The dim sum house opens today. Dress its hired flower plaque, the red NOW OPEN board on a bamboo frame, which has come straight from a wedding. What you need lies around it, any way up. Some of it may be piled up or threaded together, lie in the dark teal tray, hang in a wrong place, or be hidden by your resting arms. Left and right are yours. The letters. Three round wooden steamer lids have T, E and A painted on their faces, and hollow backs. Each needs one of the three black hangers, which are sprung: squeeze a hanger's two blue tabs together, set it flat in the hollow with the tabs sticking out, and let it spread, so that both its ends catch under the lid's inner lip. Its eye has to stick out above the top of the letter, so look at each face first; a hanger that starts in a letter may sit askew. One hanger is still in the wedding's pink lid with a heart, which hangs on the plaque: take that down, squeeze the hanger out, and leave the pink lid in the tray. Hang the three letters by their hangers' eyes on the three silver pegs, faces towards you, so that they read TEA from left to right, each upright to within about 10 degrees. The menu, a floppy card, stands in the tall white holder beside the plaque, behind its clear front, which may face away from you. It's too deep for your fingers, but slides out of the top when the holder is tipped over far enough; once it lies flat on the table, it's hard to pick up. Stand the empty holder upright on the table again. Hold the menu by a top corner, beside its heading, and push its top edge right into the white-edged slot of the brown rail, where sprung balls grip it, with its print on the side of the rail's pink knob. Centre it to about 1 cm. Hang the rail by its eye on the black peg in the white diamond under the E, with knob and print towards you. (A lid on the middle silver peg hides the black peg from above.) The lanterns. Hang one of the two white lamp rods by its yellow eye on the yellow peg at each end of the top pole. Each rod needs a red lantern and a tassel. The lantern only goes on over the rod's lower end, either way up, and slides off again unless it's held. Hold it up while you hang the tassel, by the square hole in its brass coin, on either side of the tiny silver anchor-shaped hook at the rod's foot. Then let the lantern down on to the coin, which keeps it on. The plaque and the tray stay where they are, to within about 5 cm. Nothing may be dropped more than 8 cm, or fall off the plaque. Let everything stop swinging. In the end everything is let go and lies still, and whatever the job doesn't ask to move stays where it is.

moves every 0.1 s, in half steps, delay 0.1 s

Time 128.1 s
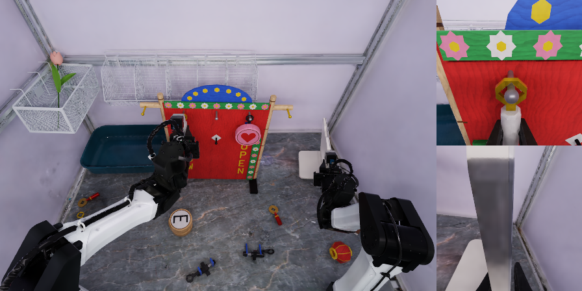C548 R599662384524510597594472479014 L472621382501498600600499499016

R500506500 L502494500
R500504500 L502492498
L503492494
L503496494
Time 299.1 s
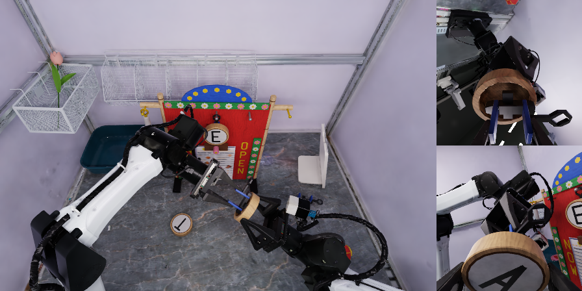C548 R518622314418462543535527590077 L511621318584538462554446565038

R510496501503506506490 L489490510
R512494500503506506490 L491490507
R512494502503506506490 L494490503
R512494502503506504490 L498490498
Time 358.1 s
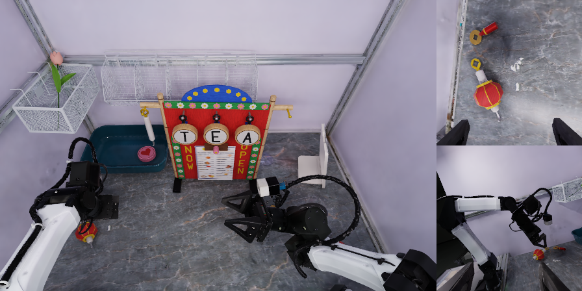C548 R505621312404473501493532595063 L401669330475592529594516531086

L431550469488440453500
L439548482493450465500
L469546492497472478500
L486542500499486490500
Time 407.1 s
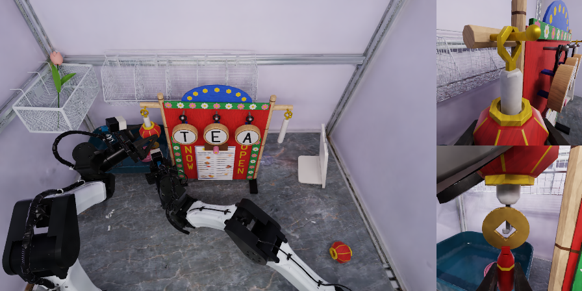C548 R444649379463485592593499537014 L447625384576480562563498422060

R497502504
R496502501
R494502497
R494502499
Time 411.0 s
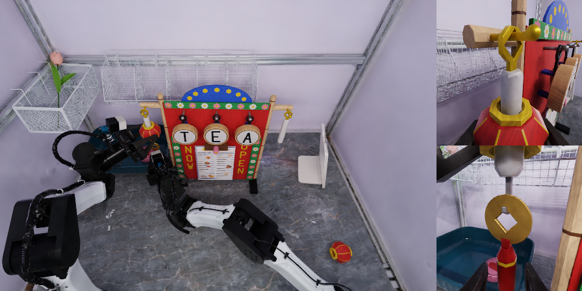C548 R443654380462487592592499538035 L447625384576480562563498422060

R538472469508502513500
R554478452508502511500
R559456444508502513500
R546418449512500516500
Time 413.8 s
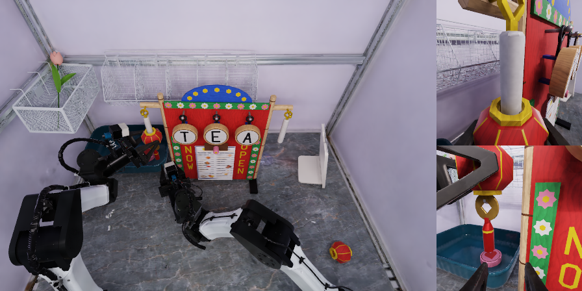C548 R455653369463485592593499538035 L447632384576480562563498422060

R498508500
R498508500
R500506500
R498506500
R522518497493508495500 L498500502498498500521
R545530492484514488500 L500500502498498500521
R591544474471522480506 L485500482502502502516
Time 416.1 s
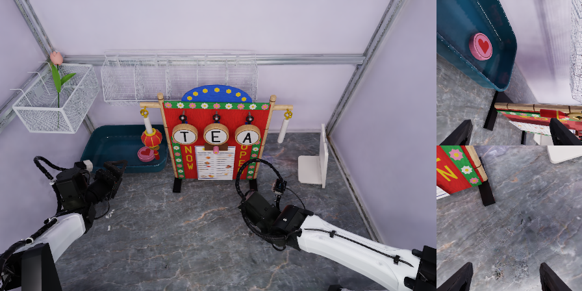C548 R545667336517581556590510458067 L416663367522544587536413534080

R637526407445566540505 L444538459428430471500
R631524410449566539506 L443538455428428475500
R625522412453562541500 L447538453429428479500
R614520416457558538506 L445544451427426486500
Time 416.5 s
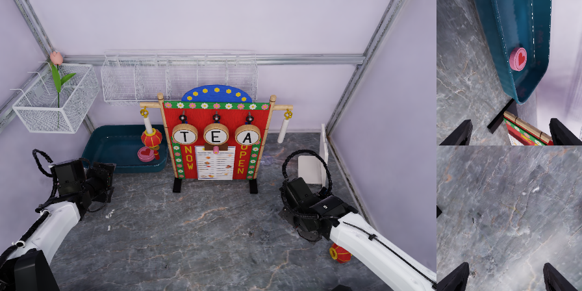C548 R570669328516594530564513424074 L408666364501568573509427568080

R606518421458552536500 L442554445424424490500
R599516428462546535505 L442554441423422498500
R599510438468544533500 L441546439426420506500
R589514456477536527500 L444540445431422513500
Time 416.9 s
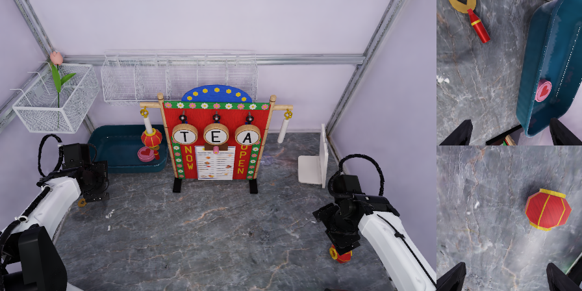C548 R593673319507599508530506405080 L400673361482588544479453586080

R579518469485528520500 L445536449436426519500
R543528478492512513500 L453532464450438519500
R519532489497502506500 L462528473462448517500
R497520492498496502500 L472520484475462511483
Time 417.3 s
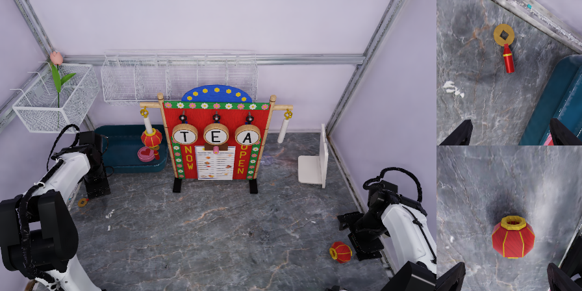C548 R605678316500600501515501401080 L393679362467593514455471584080

R490514483495496505500 L477512493487474506483
R489506481495498505500 L480510499492484503469
R489504481495498505500 L478512501494492503478
R489504481 L476520503496496503478
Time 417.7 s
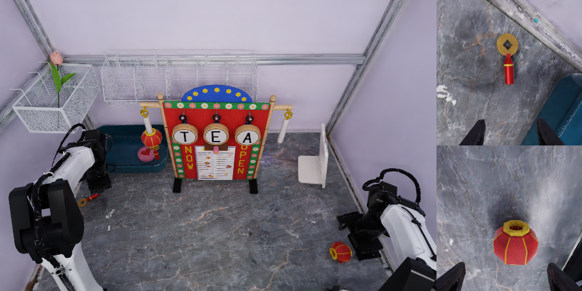C548 R605679316500600501517501401080 L391682364464593509448472581042

R489504481 L470528504496496503489
R489504481 L469534498494496503494
R489504481 L472542490490498501500
R490502483 L483534482488500500500
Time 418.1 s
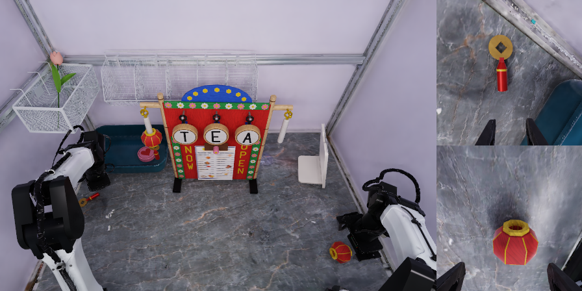C548 R604680316499600500517501402080 L387686366464593510446470579031

R492500487 L490524473486502500500
R495498491 L494514473486502500500
R497496494 L497510474486502500500
R500496498 L497508476488500500500
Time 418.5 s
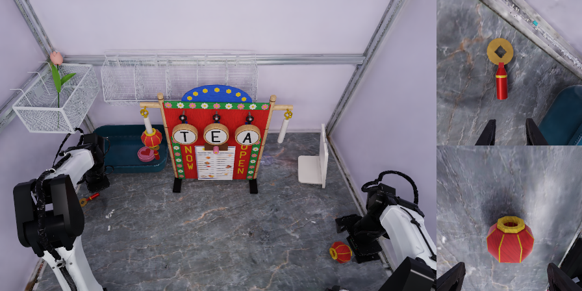C548 R603680314497600498518499402080 L386688366464593509447471579031

L497510476488500500500
L497508476488500500500
L497508476488500500500
L497508478488500500500
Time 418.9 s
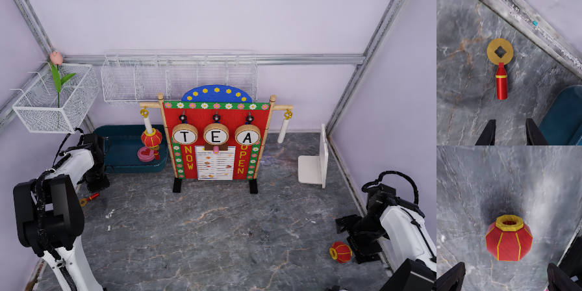C548 R603680314497600498518499402080 L386688366464593509447471580031

L497508480490500499500
L498506486492500501500
L499500494
hold
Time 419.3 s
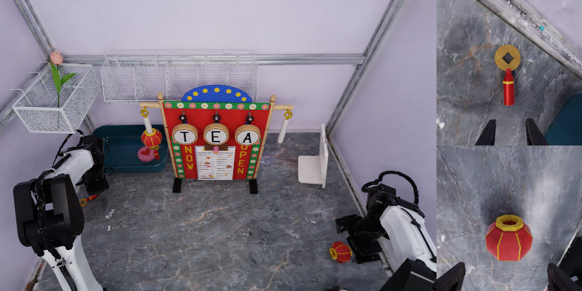C548 R603680314497600498518499402080 L386689363464593505446475581031

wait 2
L501498504
L501498504
L501498504
L501498504
L501498504
L501498504
R507516509507502495500 L495510507503500494500
R515532518513504492500 L489522510502498488500
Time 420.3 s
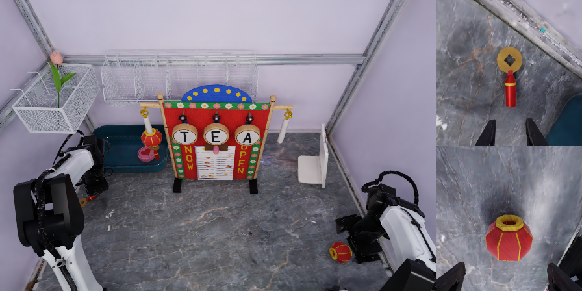C548 R603680314498600499518500402080 L386690363463593504447476581031

R514548514511506492500 L482532513504498487500
R511554509507506495500 L476536515505498489500
R509552507506506497500 L482536515505500493500
R507552507 L486534516507500495500
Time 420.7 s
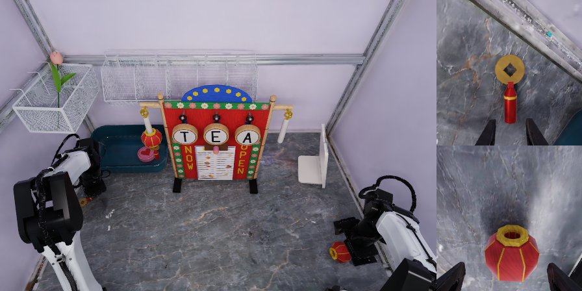C548 R604687315500600503517503401080 L382695363467594502444479580031

R504550501500504500500 L491532511506500497500
R500548498496502503500 L493532505
R497534494496502503500 L497528496499500496500
R497522492494502503500 L501522492
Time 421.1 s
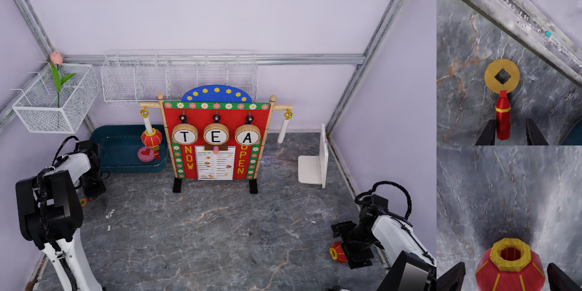C548 R604692314500600503516503401080 L380699364466594503444477580031

R497514494 L503514494
R497512494 L503508494
R497512494496504503465 L503508494
R497510494496504503465 L503508494
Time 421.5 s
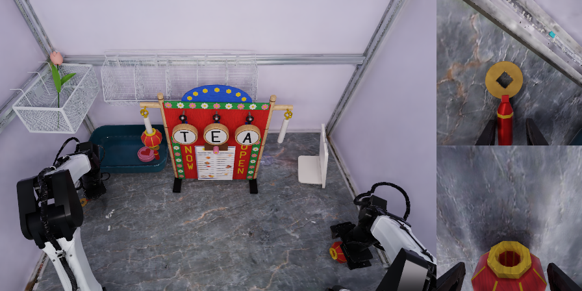C548 R604693314500600503516503401065 L380700364467594503444478580031

R497510494496502503482 L503506496
R497510494496502503487 L501504496
R497510494496502503487 L502504498
R497510494496502503487 L503504496
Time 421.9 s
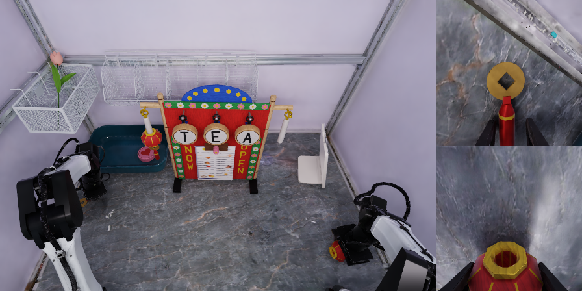C548 R604693314500600503516503401060 L380700364467594503444478580031

R497510494 L503504496
R497510494 L501504496
R497510494 L502504498
R497510494 L502504498
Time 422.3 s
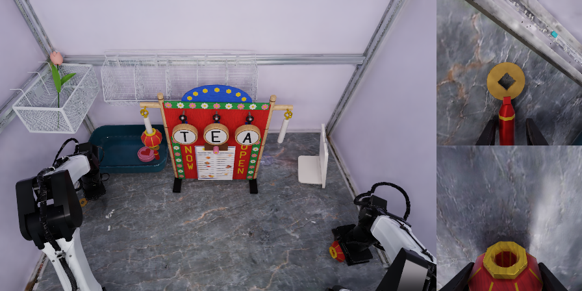C548 R604693314500600503516503401060 L380700364468595504444478580031

R497510494 L502504498498500498475
R497510494 L502504498498500498475
R497510494 L500502500498500500489
R497510494 L500500500500500500491
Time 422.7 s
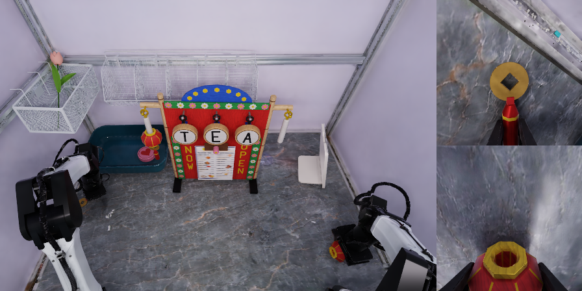C548 R604693314500600503516503401060 L381701363468595503444479580016

R497510492 L500500500500500500491
R497510492 L500500500500500500491
R490488483491502505490
R484464472487502508490
R487448480491502505490
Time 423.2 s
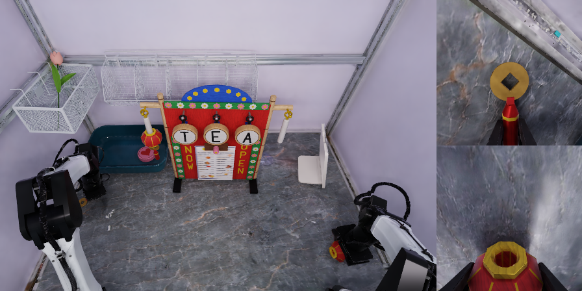C548 R603693313498600500516500401060 L381701363468595503444479580015

R497436496498502500490
R505448509506502497490 L503484494496500499490
R505464509506502497490 L505472489494500499490
R503480506 L506462485492500497490
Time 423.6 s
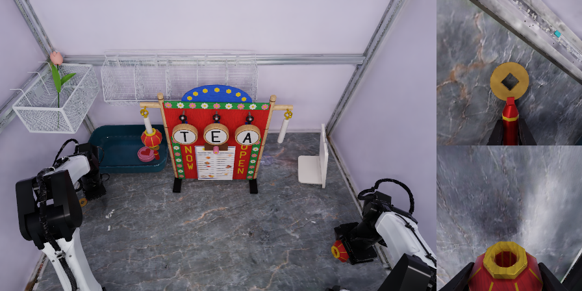C548 R603687313498600499516500401060 L381701362469595502444480580015

R503482506504502497490 L503460492
R505482507506502497490 L498456502
R505482509506502497490 L497454506504500503490
R505482509506502497490 L495452511507500505490
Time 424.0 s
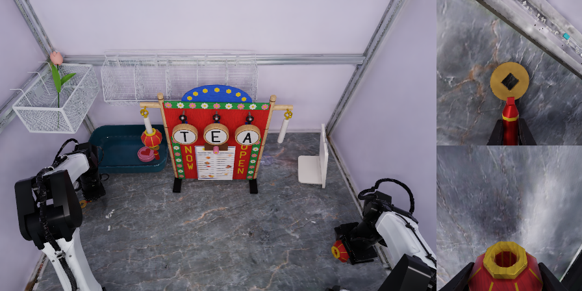C548 R603687313497600499516499401060 L382699360471596497443485581015

R505482509506502497490 L494450515509500505490
R505484507506502497490 L492444517511500507490
R503488504 L493444519511500507490
R500494500 L493448521513500506490
